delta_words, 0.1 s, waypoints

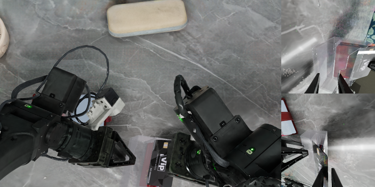R 62 670 114, -38 92 9, 90 39 -20, 15. L -31 717 129, 74 65 -18, 64 -76 -13, 32. Camera 752, 0 94 35, 100 0 0

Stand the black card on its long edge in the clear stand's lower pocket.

R left 4 down 1 near 2 tipnear 1 tipright 1 close 8 L right 0 tipright 1 open 1
